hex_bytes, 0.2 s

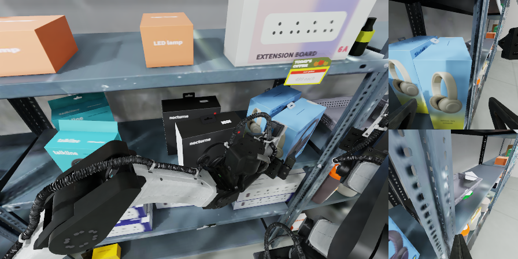R 485 344 382, 64 19 75, 76 0 -65, 0. L 234 374 370, 74 6 67, 67 0 -74, 93. Camera 547, 0 65 76, 100 0 0

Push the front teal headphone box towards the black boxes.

800800800800800800FFF79F81C6B47887EA80F007
